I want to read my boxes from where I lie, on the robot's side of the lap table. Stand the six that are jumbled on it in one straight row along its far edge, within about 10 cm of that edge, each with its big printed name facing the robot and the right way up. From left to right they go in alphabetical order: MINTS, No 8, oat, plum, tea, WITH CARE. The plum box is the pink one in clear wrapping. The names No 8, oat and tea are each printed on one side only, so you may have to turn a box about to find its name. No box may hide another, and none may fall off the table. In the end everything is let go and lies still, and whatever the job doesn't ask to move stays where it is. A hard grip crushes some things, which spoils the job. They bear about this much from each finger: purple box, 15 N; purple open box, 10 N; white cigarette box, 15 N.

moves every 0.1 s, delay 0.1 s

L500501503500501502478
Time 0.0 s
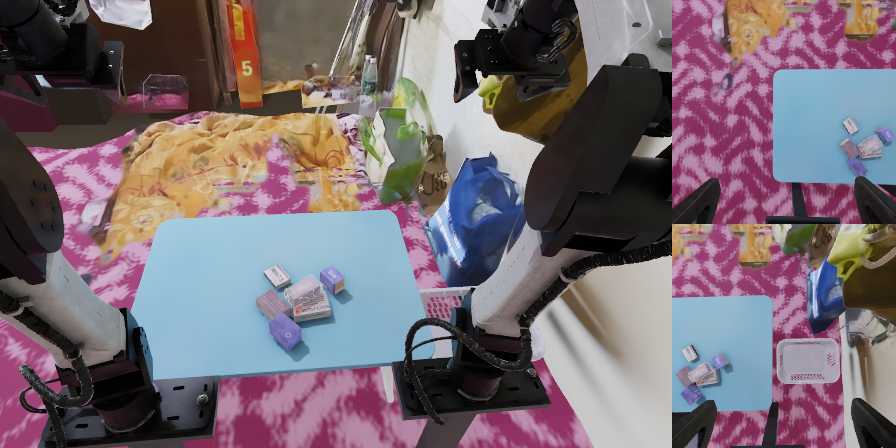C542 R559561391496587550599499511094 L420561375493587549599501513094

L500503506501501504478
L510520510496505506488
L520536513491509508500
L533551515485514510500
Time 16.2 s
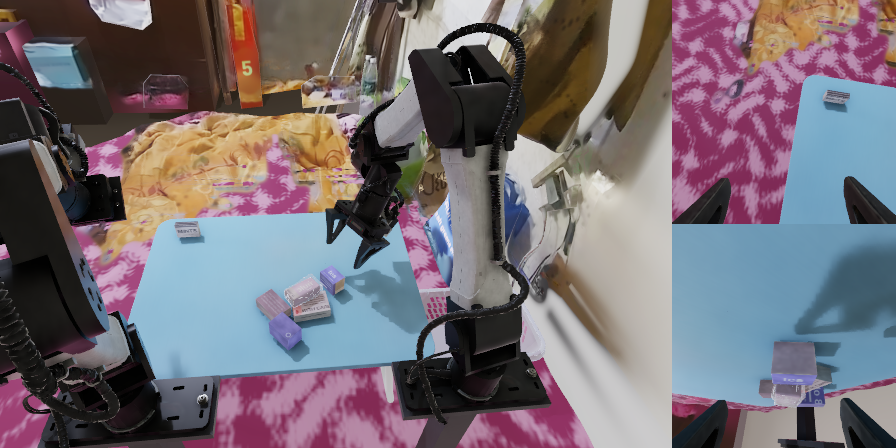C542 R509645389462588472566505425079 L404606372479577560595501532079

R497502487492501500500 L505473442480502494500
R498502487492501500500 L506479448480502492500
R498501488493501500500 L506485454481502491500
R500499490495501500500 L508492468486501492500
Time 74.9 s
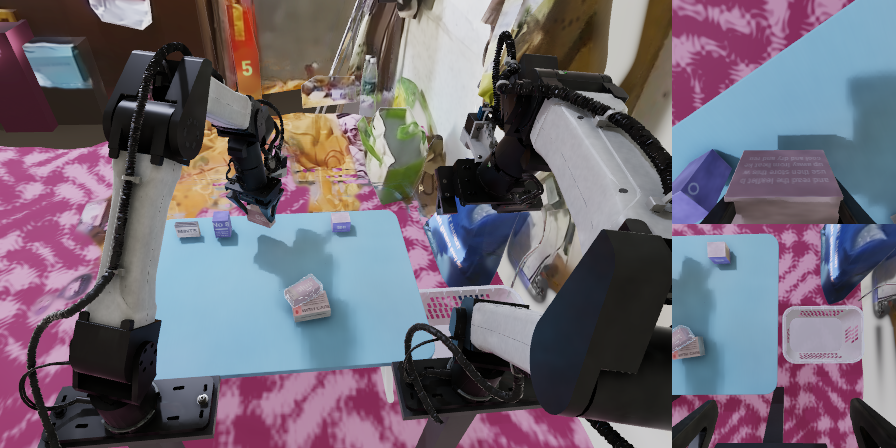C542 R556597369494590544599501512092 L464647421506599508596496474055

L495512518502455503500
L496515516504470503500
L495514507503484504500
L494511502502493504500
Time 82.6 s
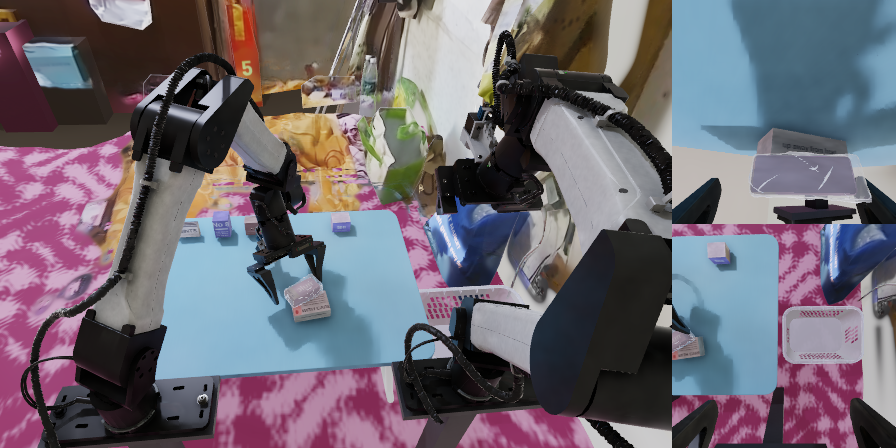C542 R556597370494590544599500512092 L489652371534581452579504561093

L504502507504499498500
L503501505503499499500
L501501503
L501499502
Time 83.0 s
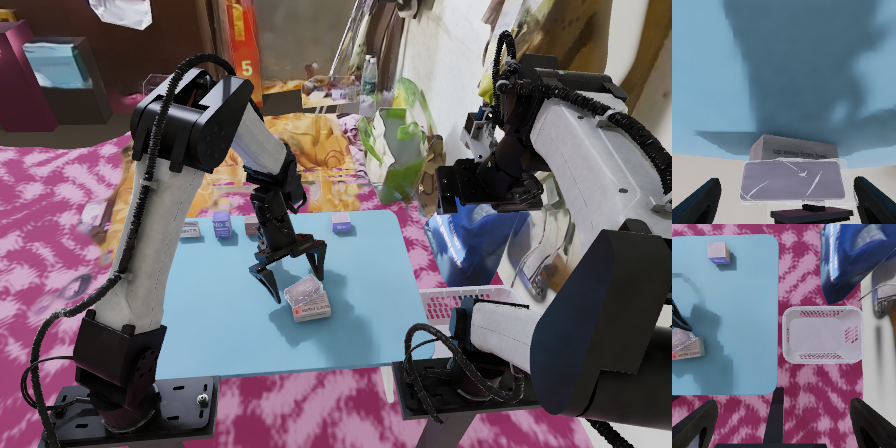C542 R556597370494590544599500512092 L489653373535582455578501562093

hold
hold
hold
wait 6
L500498500500500500460
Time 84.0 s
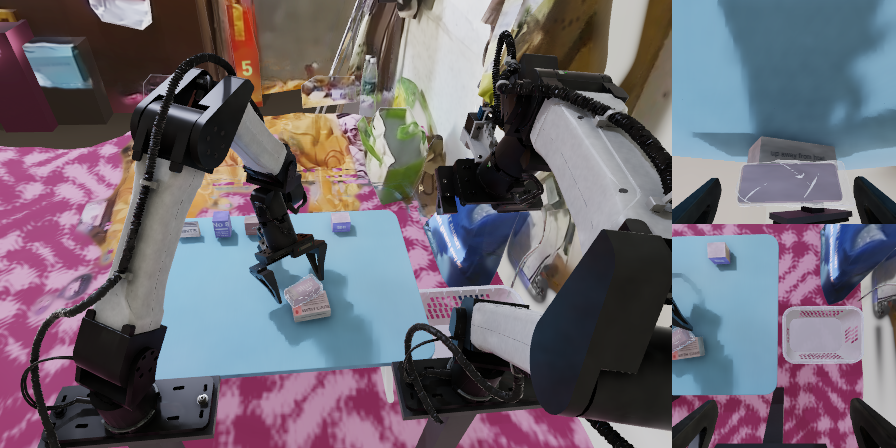C542 R556597370494590544599500512092 L490654373535582455578501562093

L500498500500500500460
L500498500500500500475
L500498500500500500494
L500499500500500500494
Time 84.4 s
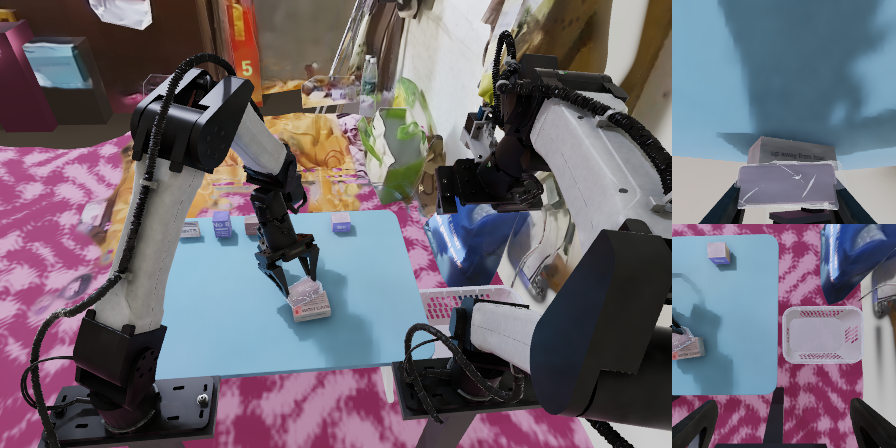C542 R556597370494590544599500512092 L490654373535582455578501562056

L500499500500500500494
L501483503501501499504
L502467506502501499500
L501454512507504499500
L501447518513507499500
L500460534525513502500
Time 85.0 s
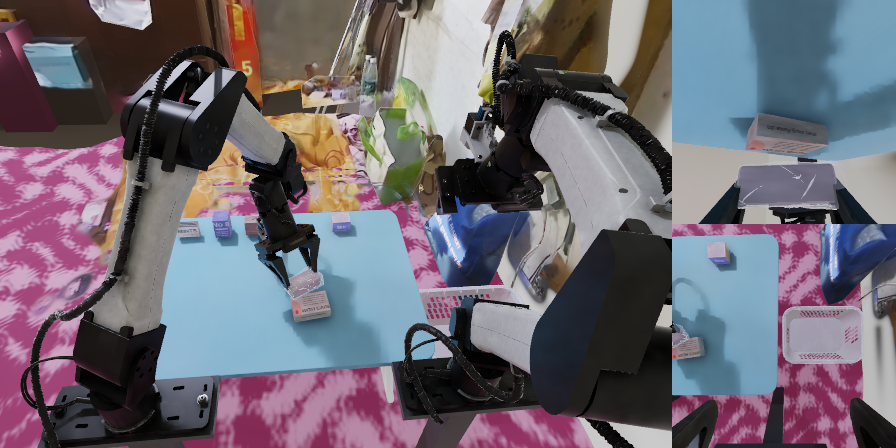C542 R556597370494590544599500512092 L491644376537584459579495562056

L497477547536518506500
L492496554543521512500
L489508563550522515500
L489507570554520517500
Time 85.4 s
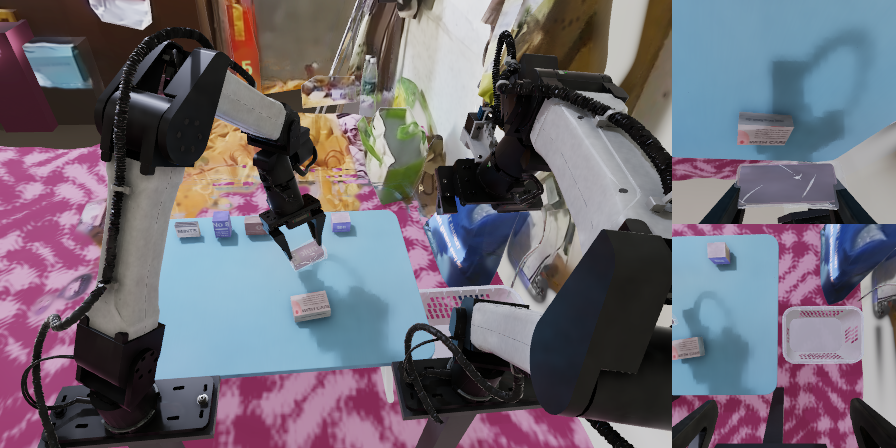C542 R556597370494590544599500512092 L491638385526595483588483544056

L491502577557517517500
L495492584559514517500
L498484588561511516500
L497488586560507517500
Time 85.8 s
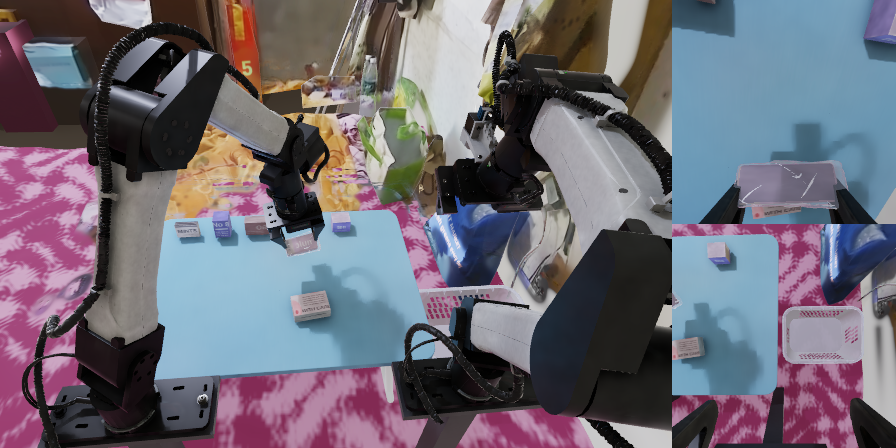C542 R556597370494590544599500512092 L488642398511597522597485520056

L496493583558504518500
L495491579556499517500
L495490575554496516500
L493500563546494514500
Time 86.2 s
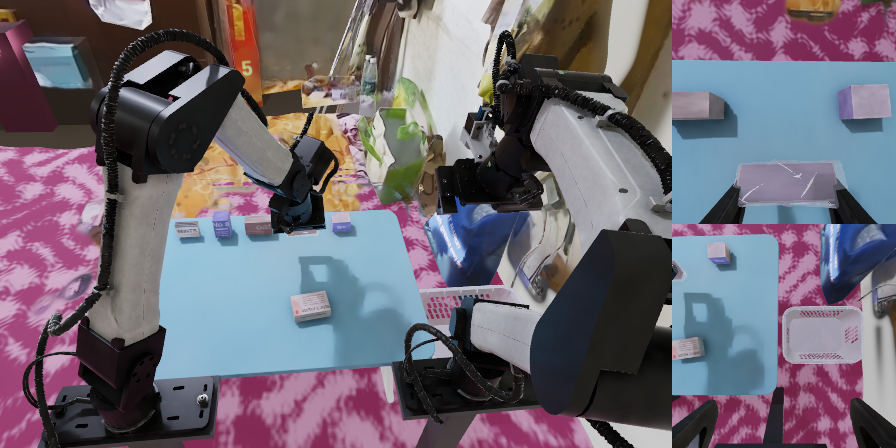C542 R556597370494590544599500512092 L487645414499580561599494509056

L492506553539493512500
L497503545530493507500
L502498539524494503500
L503493530517495501500
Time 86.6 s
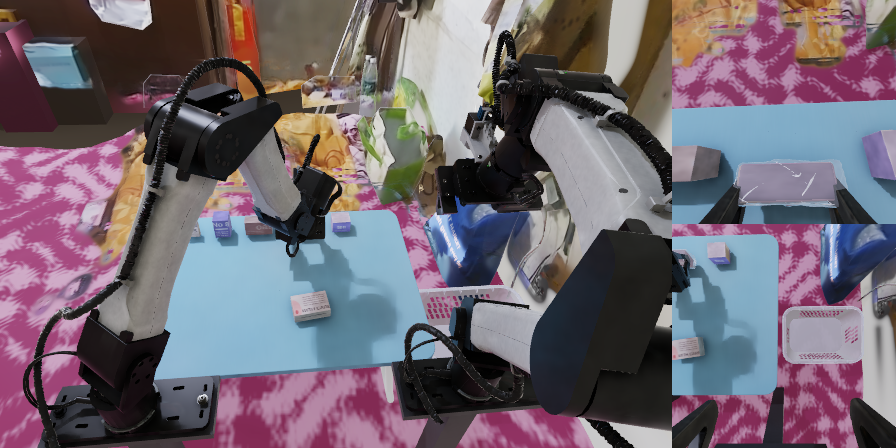C542 R556597370494590544599500512092 L485654422491566575599503510056

L504491524514496500500
L501493517511497500500
L499497513509497500500
L497502510507497500500
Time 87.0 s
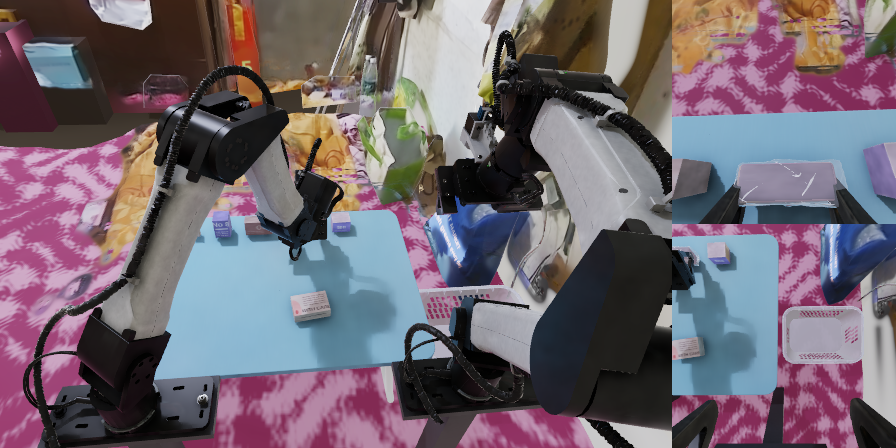C542 R556597370494590544599500512092 L486654424491563577599502510056

L496505507506497500500
L496504507506497500500
L496502507506497500500
L497501508507497500500
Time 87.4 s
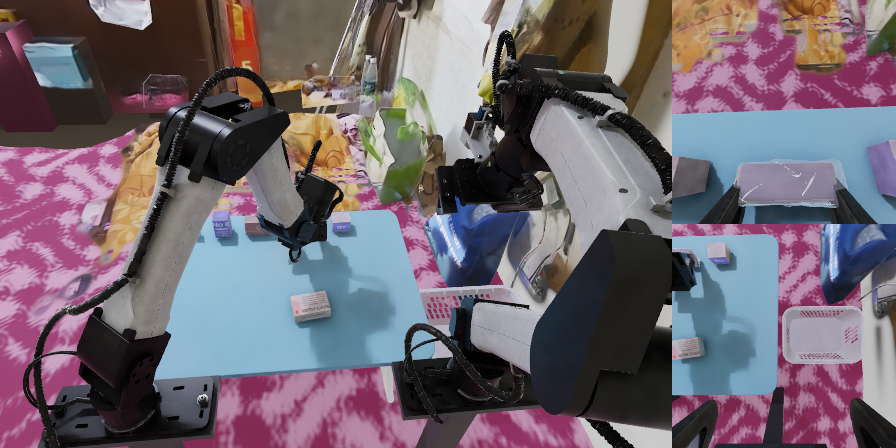C542 R556597370494590544599500512092 L486655424491563577599502510056

L497500508507497500500
L497500508507497500500
L497501508507497500500
L496500507506497500500
L496500505504498501500
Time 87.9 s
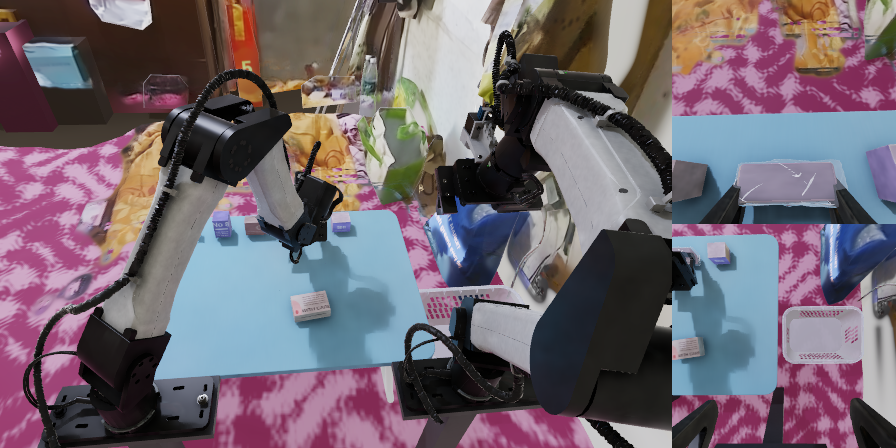C542 R556597370494590544599500512092 L486655425491560579599501511056

L497499503502498501500
L497499502
L498499501
hold
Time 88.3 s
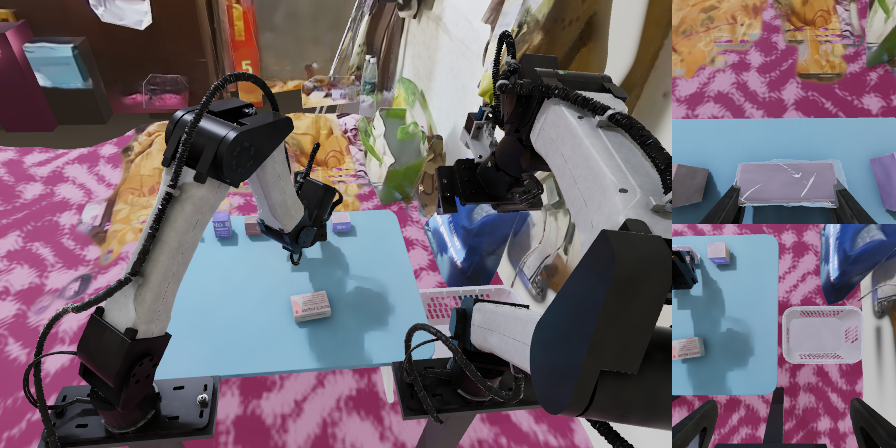C542 R556597370494590544599500512092 L486655425489559580599501513056

hold
hold
hold
L500500501500501500532
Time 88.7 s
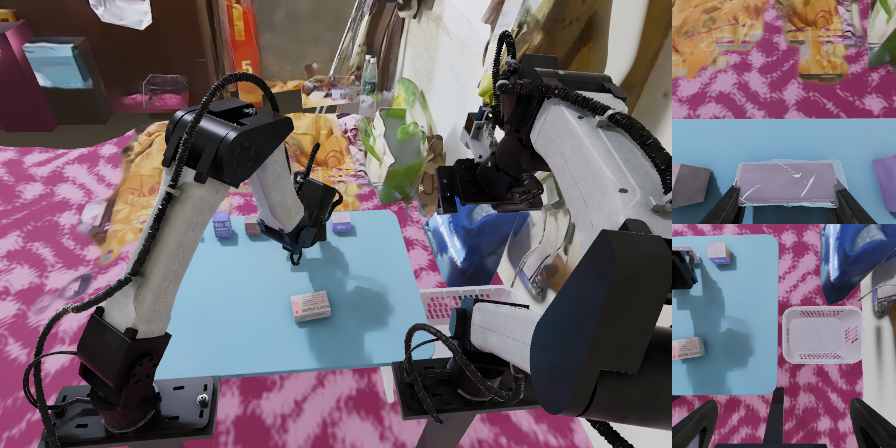C542 R556597370494590544599500512092 L485655425489559580599501513056

L500500501500501500532
L503484505503501498520
L507467510507500495500
L509448512510500493500
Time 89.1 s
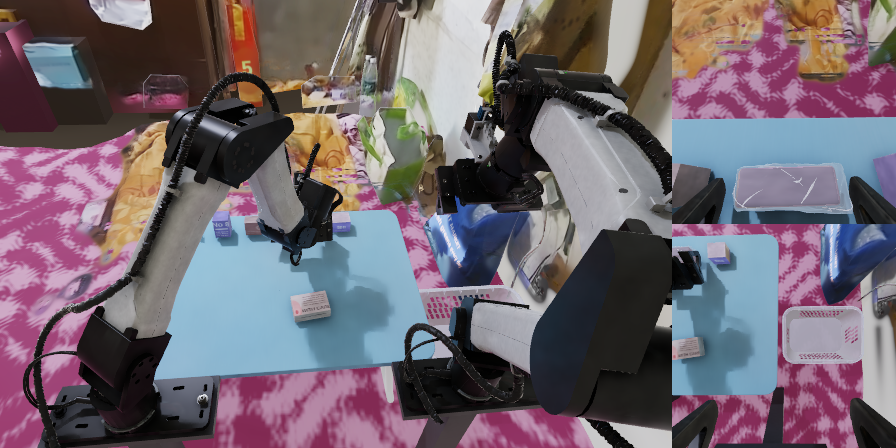C542 R556597370494590544599500512092 L485656425489559580599502513087

L511430515513500490500
L513428508509502488500
L513440497502504487500
L509474468483507491500
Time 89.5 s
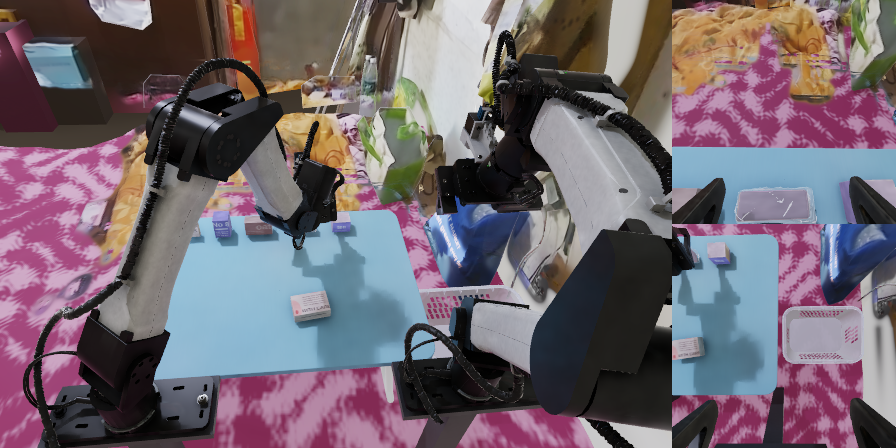C542 R556597370494590544599500512092 L488638429493551586599493512087

L506502444467510494500
L507509432457511493500
L510506427453510492500
L510503422450507491500
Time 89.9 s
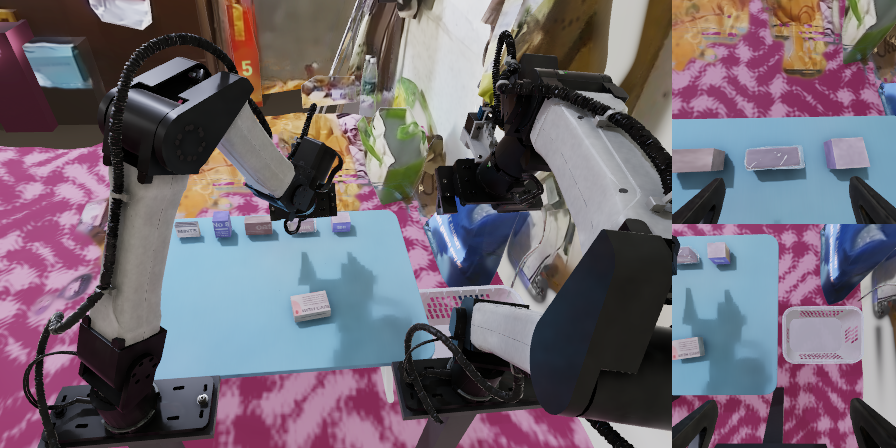C542 R556597370494590544599500512092 L488639415501575566599493507087

L511498421449504491500
L507504414445499493500
L502511407440495496500
L501508407440491498500
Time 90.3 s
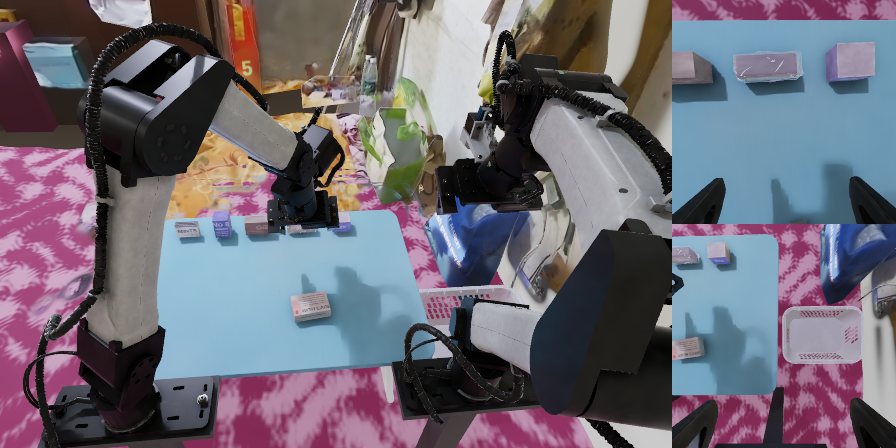C542 R556597370494590544599500512092 L491640398507596527599490509087

L500506408440488499500
L500502417445487500500
L503495428452486500500
L501499447466490502500
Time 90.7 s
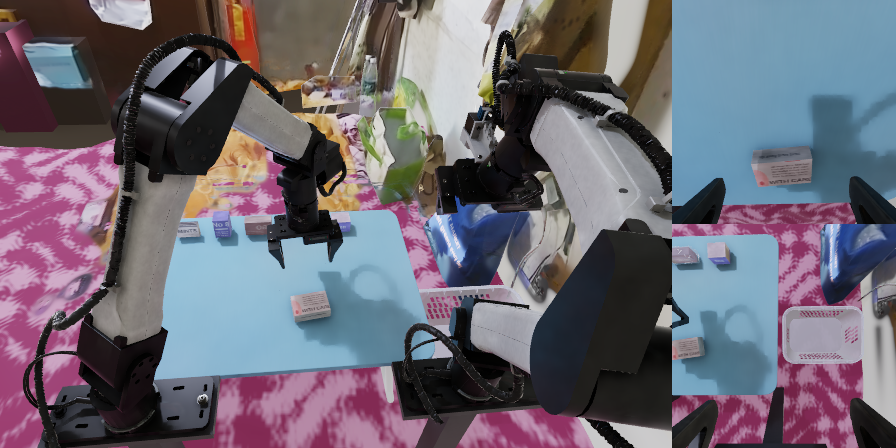C542 R556597370494590544599500512092 L492645379507598482598497521087

L497505459477494503500
L500510474487496501500
L506514484493497498500
L506511484494497498500
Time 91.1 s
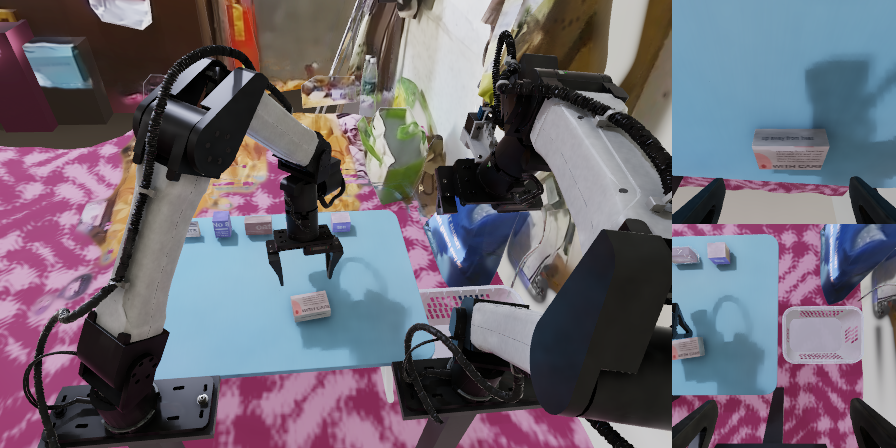C542 R556597370494590544599500512092 L492649375506596471597501524087

L506508484494498498500
L505503485494497498500
L504500485493497498500
L503499484493497498500
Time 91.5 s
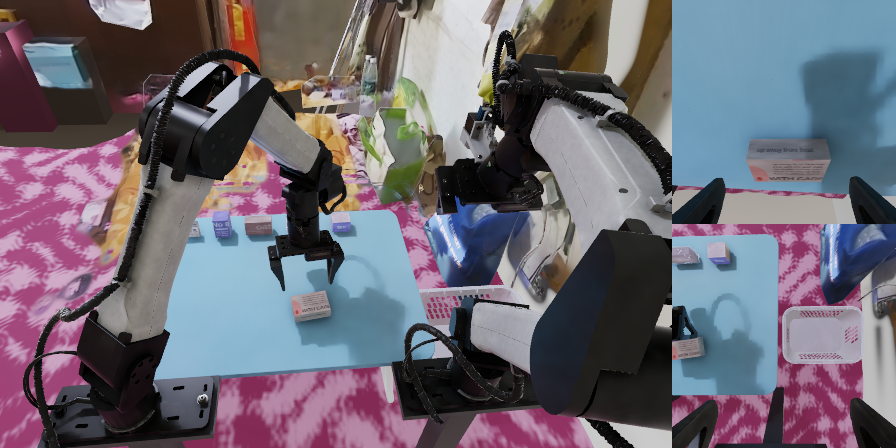C542 R556597370495590544599500512092 L493651375506596473597501523087

L503499484493497498500
L503499484493497498500
L503498484493497498500
L503498486493498499500
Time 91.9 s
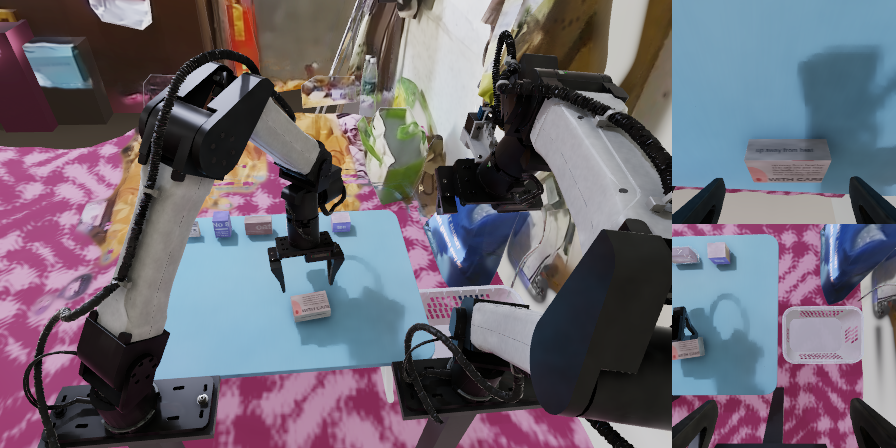C542 R556597370495590544599500512092 L493652373507595471597500524087

L502497489495499500500
L500497492496499500500
L497498494497499501500
L496498495
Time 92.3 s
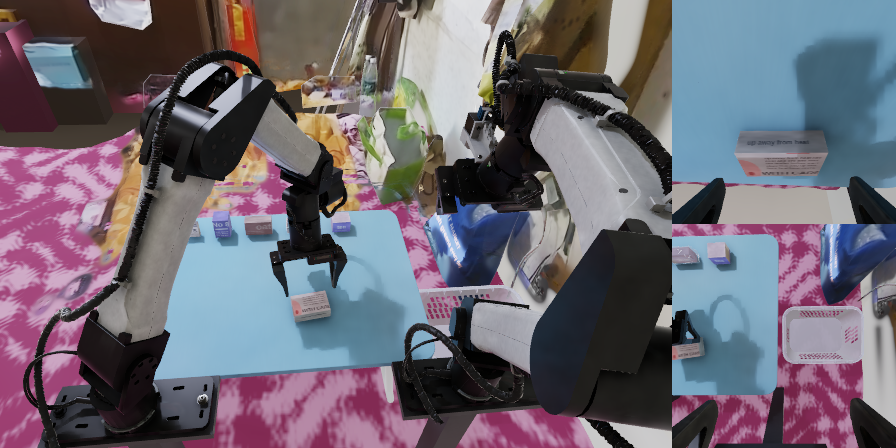C542 R556597370495590544599500512092 L494651371510594468597499526087

L496499497
L497499498
L498499499
L498500500
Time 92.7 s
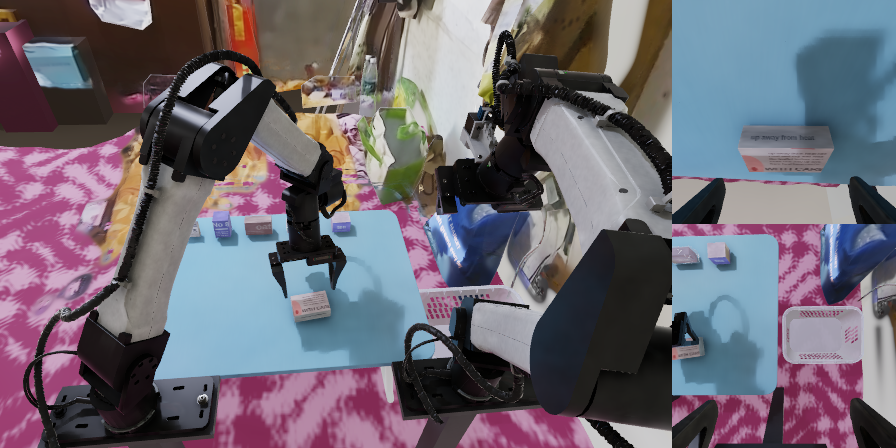C542 R556597370495590544599500512092 L494651370509594467597500526087

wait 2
L500499502
L500499502
L500499502
L500499502
L500499502
L500499502
L500501501501501500507
L500502501501501500507
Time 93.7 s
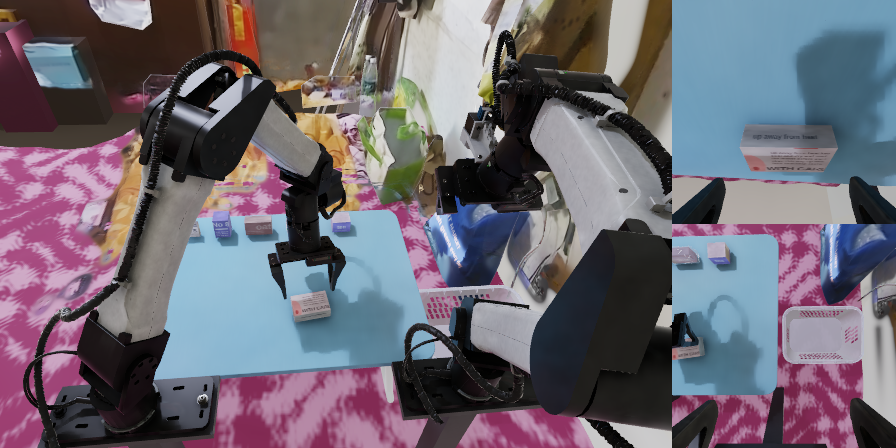C542 R556597370495590544599500512092 L494651370509594466597501526090

L502508501
L504515501502500499500
L503520499
L504525498
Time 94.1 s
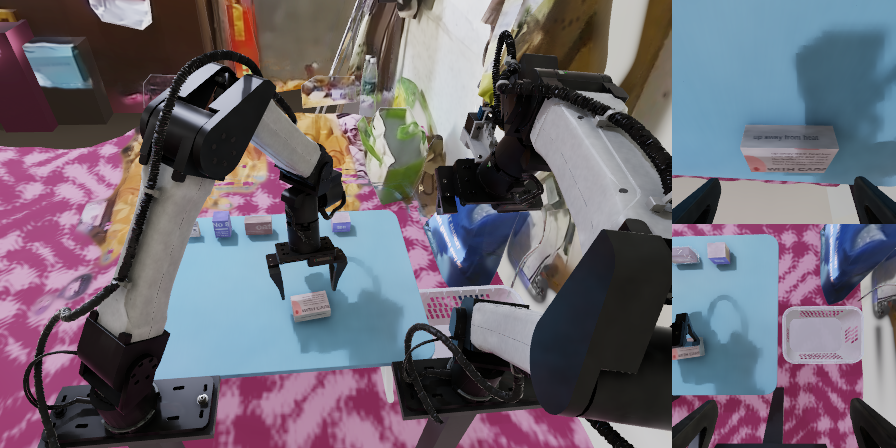C542 R556597370495590544599500512092 L493653369508594466596501526093

L505522499501501499500
L506517500
L506512502
L506509503502501499500
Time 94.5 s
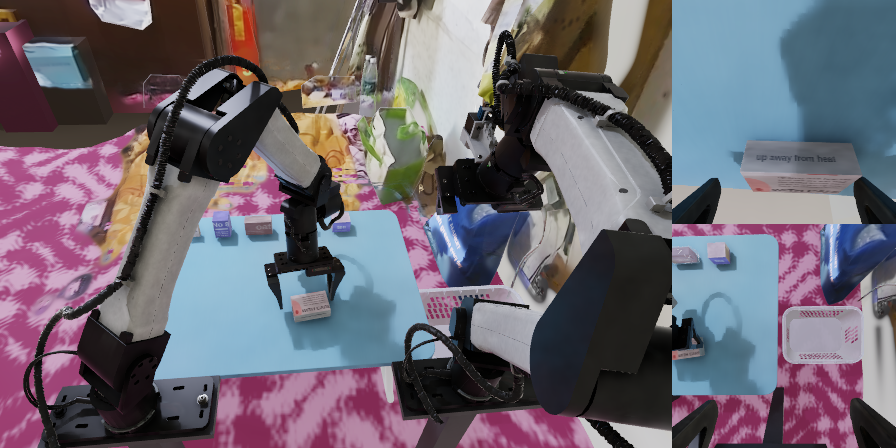C542 R556597370495590544599500512092 L492656368508593465596502526093

L506508503
L506507503
L507507504502501498500
L506507504503501498500
L506506504
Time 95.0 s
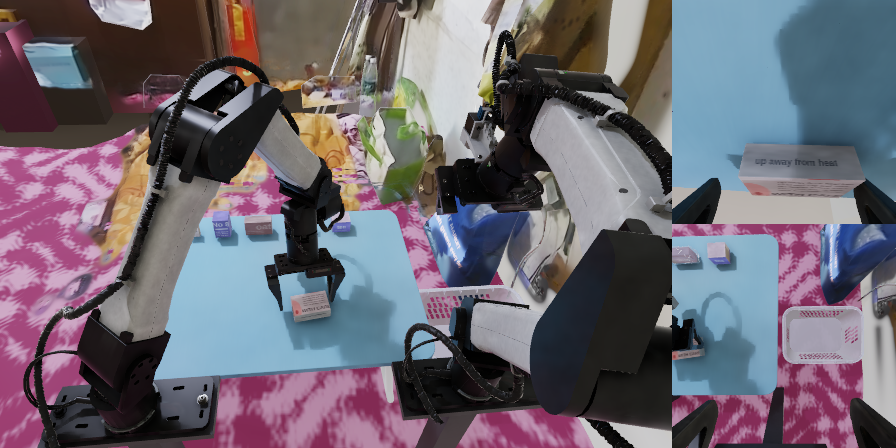C542 R556597370495590544599500512092 L493658368507593465597502526093

L505503503
L502502502
hold
hold
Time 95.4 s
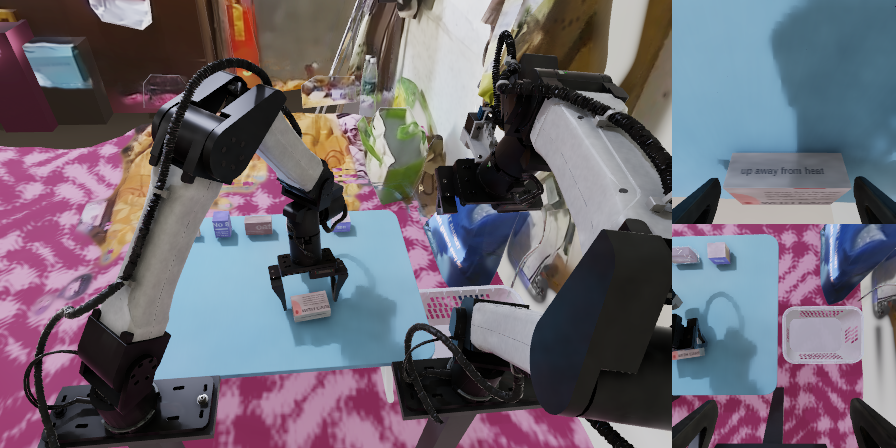C542 R556597370495590544599500512092 L494658369509594467597500525093

hold
hold
L498500499
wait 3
L499500500499500501469
L499500500499500501469
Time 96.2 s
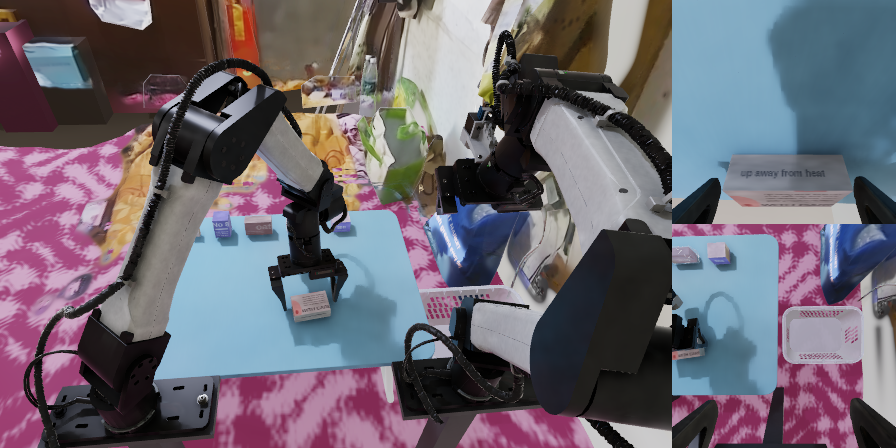C542 R556597370495590544599500512092 L494658369509594467597500525080

L499500500500500501483
L500499500500500500494
L500499500500500500494
L500499500500500500494
L501483503501500500504
L503467506
L504449514507502501500
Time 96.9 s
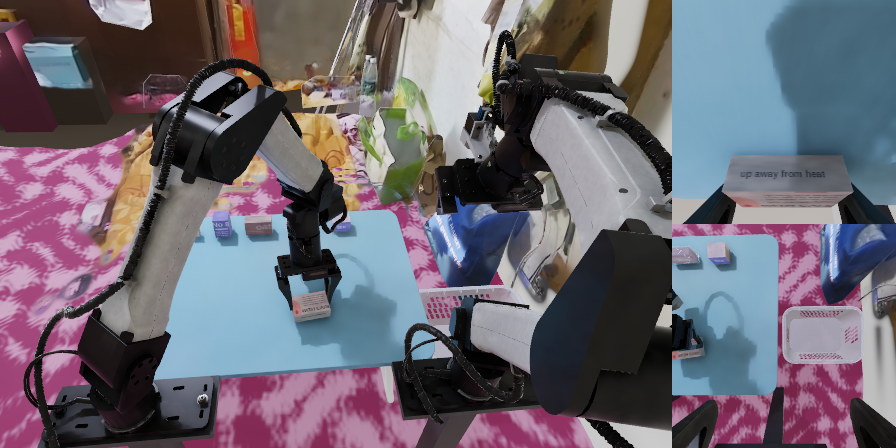C542 R556597370495590544599500512092 L494658368508594466597501525069

L506433522513504501500
L518428547532510500500
L530431567547516500500
L540443580559518503500
